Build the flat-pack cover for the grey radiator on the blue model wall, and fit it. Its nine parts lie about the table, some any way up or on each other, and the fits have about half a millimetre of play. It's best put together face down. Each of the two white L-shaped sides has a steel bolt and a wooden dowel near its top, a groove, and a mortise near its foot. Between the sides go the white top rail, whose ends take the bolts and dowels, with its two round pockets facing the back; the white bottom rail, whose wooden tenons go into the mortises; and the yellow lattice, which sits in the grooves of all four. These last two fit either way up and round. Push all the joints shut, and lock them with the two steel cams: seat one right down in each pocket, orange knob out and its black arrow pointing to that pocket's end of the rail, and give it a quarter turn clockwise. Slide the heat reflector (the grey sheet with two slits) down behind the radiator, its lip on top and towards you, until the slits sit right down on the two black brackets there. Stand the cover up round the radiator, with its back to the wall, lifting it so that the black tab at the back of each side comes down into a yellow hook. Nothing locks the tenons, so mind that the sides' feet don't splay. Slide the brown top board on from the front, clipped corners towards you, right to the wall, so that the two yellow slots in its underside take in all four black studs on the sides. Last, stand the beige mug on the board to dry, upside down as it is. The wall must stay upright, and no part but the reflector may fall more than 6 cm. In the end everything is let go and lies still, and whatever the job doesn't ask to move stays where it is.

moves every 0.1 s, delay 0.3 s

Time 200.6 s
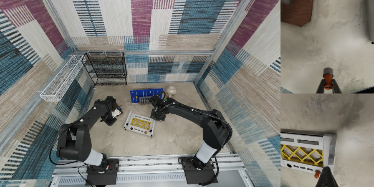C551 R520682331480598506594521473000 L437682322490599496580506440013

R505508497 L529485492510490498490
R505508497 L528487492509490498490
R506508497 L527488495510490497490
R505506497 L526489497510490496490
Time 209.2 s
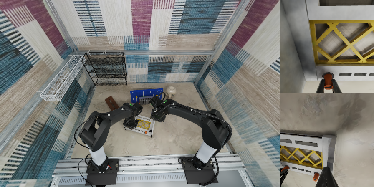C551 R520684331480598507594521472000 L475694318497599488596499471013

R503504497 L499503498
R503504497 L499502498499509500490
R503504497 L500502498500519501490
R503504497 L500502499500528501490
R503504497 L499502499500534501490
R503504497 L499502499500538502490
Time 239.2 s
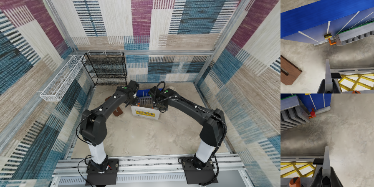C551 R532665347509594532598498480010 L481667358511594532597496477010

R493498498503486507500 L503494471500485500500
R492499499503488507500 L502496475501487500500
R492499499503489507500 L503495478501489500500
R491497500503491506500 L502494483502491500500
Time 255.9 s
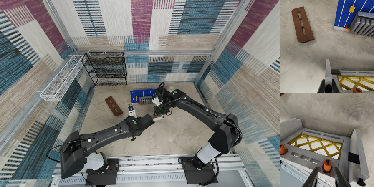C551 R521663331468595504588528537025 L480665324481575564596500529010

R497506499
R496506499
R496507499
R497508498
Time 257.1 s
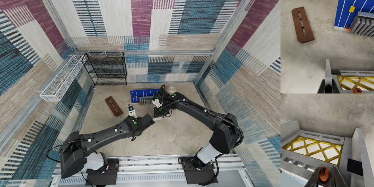C551 R521667331466594504589531533021 L480665324481575564596500529010

R501501500500500499493
R502501500500500499494
R502501500500500499495
R502501500500500499495
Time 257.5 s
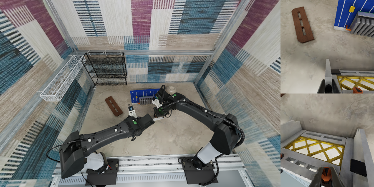C551 R520667331465593504589532533013 L480665324481575564596500529010

R502501500500500499506
hold
hold
hold
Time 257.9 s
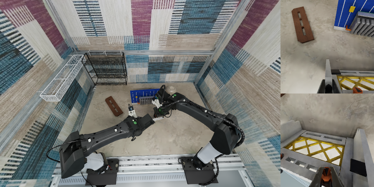C551 R520667331465593504589532533013 L480665324481575564596500529010

hold
R501501499500501497500
R501501499501501496500
R501501499501502494500
R501501500501503494500
R501501500500504493500
R502501500500504492500
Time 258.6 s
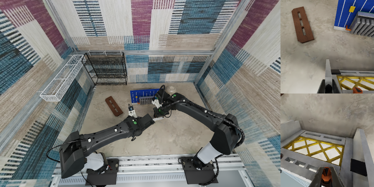C551 R520667331467594505589530534013 L480665324481575564596500529010

R502501500500504492500
R501502501500505492500
R501502502500505492500
R501502502500505492500
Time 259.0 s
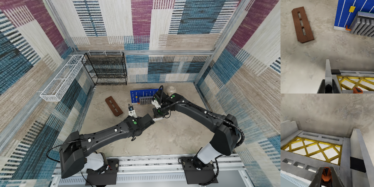C551 R520667330472596508591524533013 L480665324481575564596500529010

R501502502500505492500
R501502502500505492500
R501501502500505492500
R501501502500505492500
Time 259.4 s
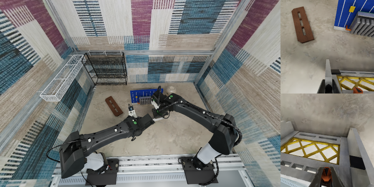C551 R520667330478597511593517532013 L480665324481575564596500529010

R501501502500505492500
R501501502500505492500
R501501502500505492500
R501501502501505492500
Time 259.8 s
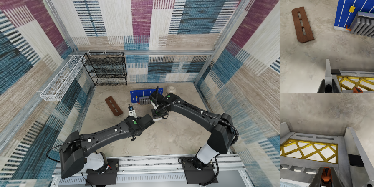C551 R520667330485598513595511529013 L480665324481575564596500529010

R501501502501505492500
R501501502501504491500
R501501503501504491500
R501501503501505492500
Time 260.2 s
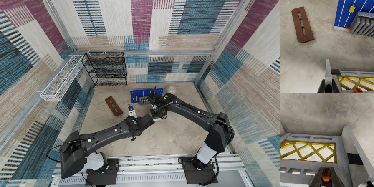C551 R521667330492599514596504527014 L480665324481575564596500529010

R501501503501505492500
R501501503502505492500
R502501502502505491500
R502501502502505491500
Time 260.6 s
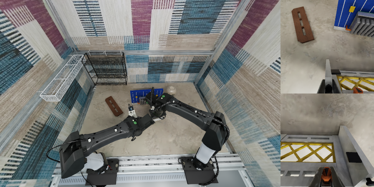C551 R521667330499599515597497525014 L480665324481575564596500529010

R501501503502505492500
R501501503502505492500
R501500503501504494500
R501501502501503495500
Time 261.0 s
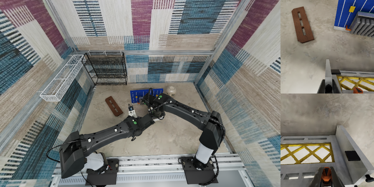C551 R521667330506598517597490522014 L480665324481575564596500529010

R500501502500503497500
R500501502500502497500
R500501502500502497500
R500501502
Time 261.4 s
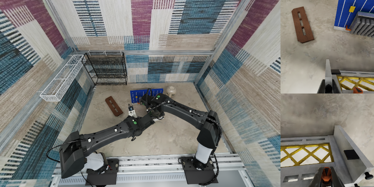C551 R521667331510598518597486520014 L480665324481575564596500529010

hold
hold
hold
hold
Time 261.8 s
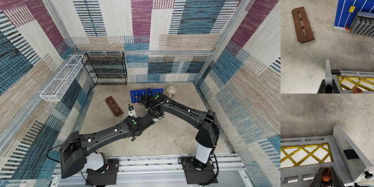C551 R521667331512598518597484519013 L480665324481575564596500529010

R500500500
hold
hold
hold
R500500500500500500514
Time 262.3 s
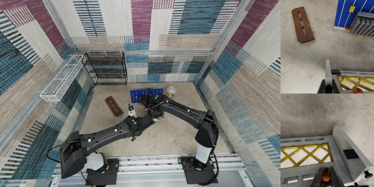C551 R521667331513598518597484519013 L480665324481575564596500529010

R500500500500500500510
R499497499499499501505
R498493497
R497490496
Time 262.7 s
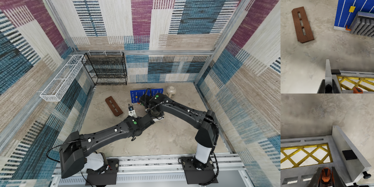C551 R521667331514597519597483518021 L480665324481575564596500529010

R497489495
R498487493
R498485492
R500485492499499501500
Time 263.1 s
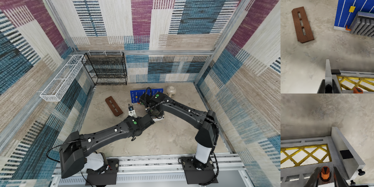C551 R521664332513597520597483518023 L480665324481575564596500529010

R502485493501499502500
R511491496508498506508
R518491499515498510508
R522490502520497515511
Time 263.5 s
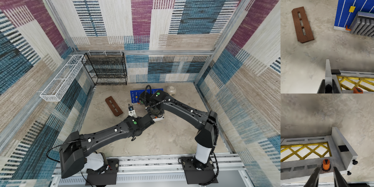C551 R520659331513597521597483519023 L480665324481575564596500529010

R516486510525496519506
R511487516527495520505
R510490519528495519500
R505493520526495517500
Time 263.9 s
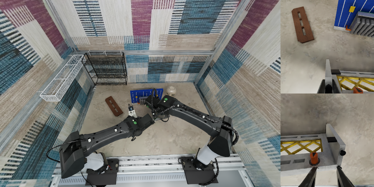C551 R529659327506594533598487518036 L480665324481575564596500529010

R500494520525495516500
R492496519521496513500
R488498517518496511500
R487498516515497509500
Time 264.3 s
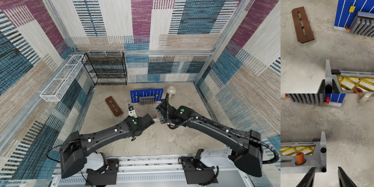C551 R535660328495586551598494519038 L480665324481575564596500529010

R489501513512497508500
R491497511509497507500
R493497509507497505500
R494498509505498504500
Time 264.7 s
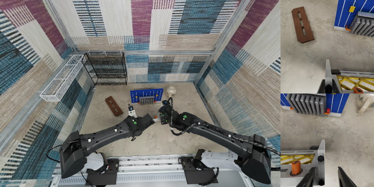C551 R534663332489577563598498519038 L480665324481575564596500529010

R494498508504498504500
R494500509504498504500
R495503510503498503500
R496504509503498503500
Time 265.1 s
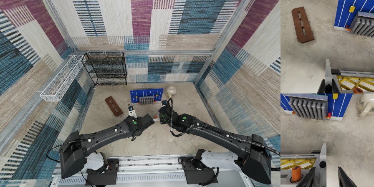C551 R533663333488575565598499520038 L480665324481575564596500529010

R495503507502498503500
R495500505502498503500
R495499504502498504500
R495499504502498503500
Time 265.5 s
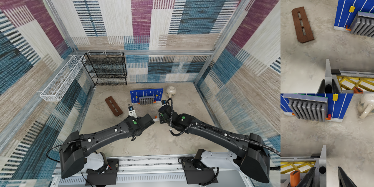C551 R533664335488574566598499520038 L480665324481575564596500529010

R496499504502498503500
R496499503502498503500
R496499502501498503500
R496499500500498502500
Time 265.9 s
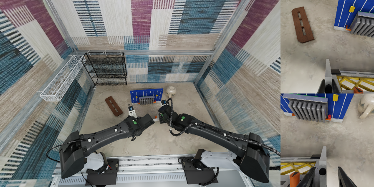C551 R533664336487574566598499520038 L480665324481575564596500529010

R497498500
R499498500
hold
hold
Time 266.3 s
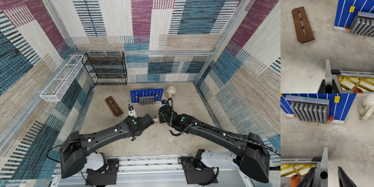C551 R532665336485573567598500521038 L480665324481575564596500529010

hold
hold
hold
hold
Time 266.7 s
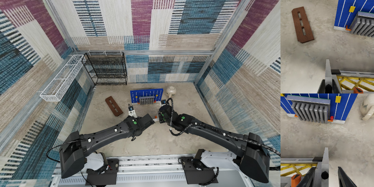C551 R532665336484573567598501522038 L480665324481575564596500529010

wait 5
R499499500501500500489
R497500499502499500489
R497501500503499500490
R496501500503500501500
R498502501503500500500
R499503500
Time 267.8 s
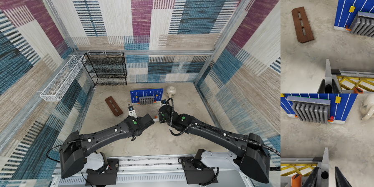C551 R532664336484573567598501522027 L480665324481575564596500529010

R499503500
R499504499
R499504499
R500503499
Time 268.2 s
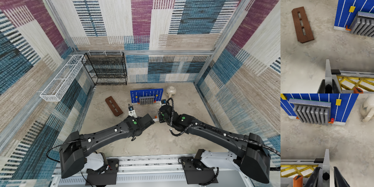C551 R531664337483572568598502522024 L480665324481575564596500529010

hold
hold
hold
hold
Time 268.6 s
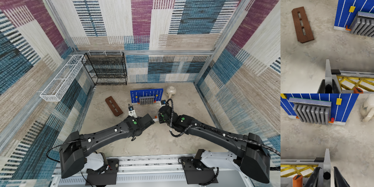C551 R531665336484571569598501522024 L480665324481575564596500529010

hold
R500501499500500500494
R500501499500500500494
R500501500500500500488
R500500500500500500489
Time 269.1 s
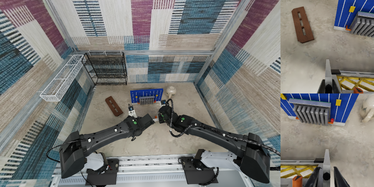C551 R531665337484571569598501522023 L480665324481575564596500529010

R500500500500500500492
R499500500499500501494
R499500500499500501495
R499500500499500501495 L500500500500500500524
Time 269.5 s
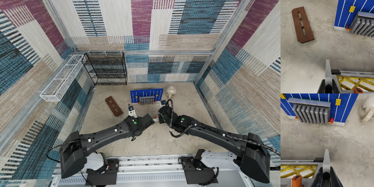C551 R531665336484571569598500522010 L480665324481575564596500529010

R499500500500500501504 L500501500500500500524
L501497499500500500517
L502495498
L501492498
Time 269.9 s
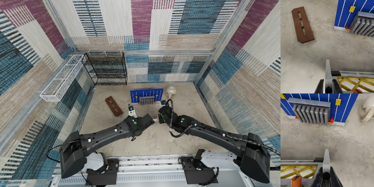C551 R531665336484571569598500522010 L480665324481575564596500529025

L502489498
L502486498
L502485497
L502484496
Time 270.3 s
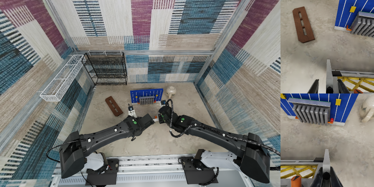C551 R531665336484571569598500522010 L480665324481575563596500529033

L502483494
L503481494498503499500
L503481494497503497500
L507485495492507492500
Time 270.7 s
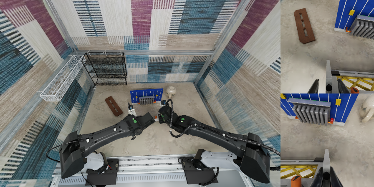C551 R531665336484571569598500522010 L480662324480575563595500530033

L513492495487510488500
L517497495483513485496
L522499495482515483500
L526500495479515484495
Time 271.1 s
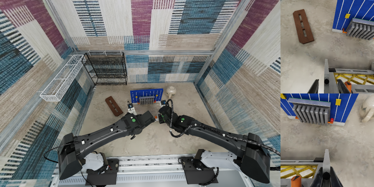C551 R531665336484570569598500522010 L481657323485577562596496528033

L530499495477513485500
L531499496475511490500
L527507492474510495500
L519510489477508499500
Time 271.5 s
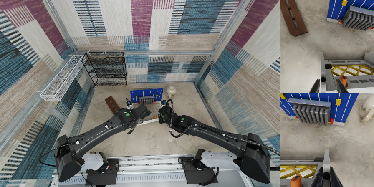C551 R531665336484570569598500522010 L483656324500588548597488523029

L512510487480506501500
L510507488482503503500
L509507491484502504500
L508509492487500507500
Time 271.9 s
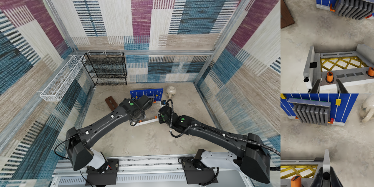C551 R531665336484570569598500522010 L490657325507595530597487520028

L505510491489499510500
L503508492492499508500
L501505492494499506500
L500503492496500503500
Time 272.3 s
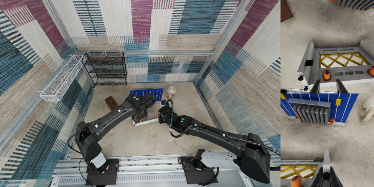C551 R531665336484570569598500522010 L493658324502598519598494521028

L501502494497500502500
L502503495
L503503495
L503502496
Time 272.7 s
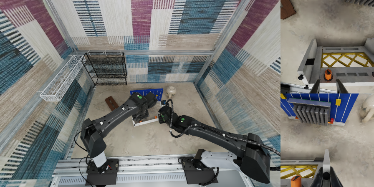C551 R531665336484570569598500522010 L492659324497599515597500523028

L502502498
L501501499
hold
hold
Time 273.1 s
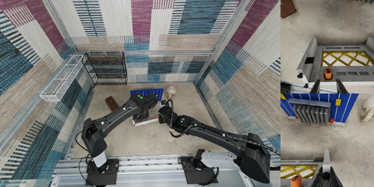C551 R531665336484570569598500522010 L493659323496599513597501523028

hold
L501503499500500501500
L500505499500499502500
L500507499499499503495
L499508500500498503495
L499508500500498504500
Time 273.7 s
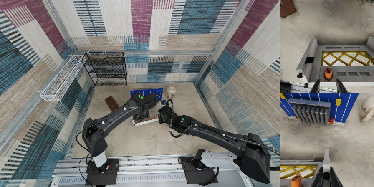C551 R531665336484570569598500522010 L493660323495599513597502523028

L498508500501498504500
L498508500501498504500
L497509501501498504500
L496509502501498504500
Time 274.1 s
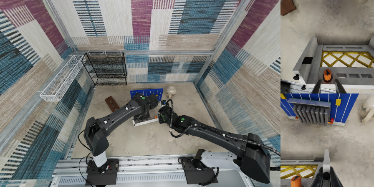C551 R531665336484570569598500522010 L493662322493599511597504524024

L496510502501499504500
L496511502501499503495
L495511503501500503495
L496511503
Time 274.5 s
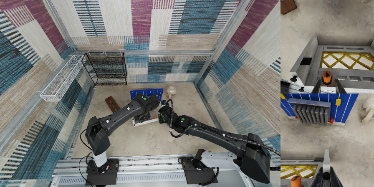C551 R531665336484570569598500522010 L494663322491599511596506526024

L497510504
L497508504
L497506504
L497505503
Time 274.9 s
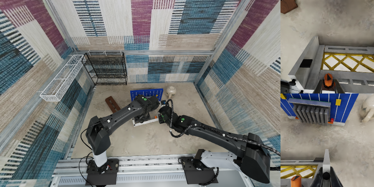C551 R531665336484570569598500522010 L493665322489599511596508526020

L497505503
L497505503501500501495
L498504503501500501495
L499502502501500501492
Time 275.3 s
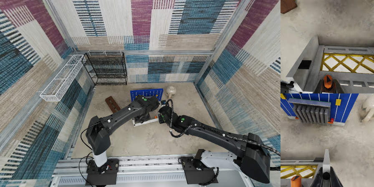C551 R531665336484570569598500522010 L493666322489599511596508526020

L499501501501500500493
L499501501500500500493
L499501501500500500495
L499501500500500500495
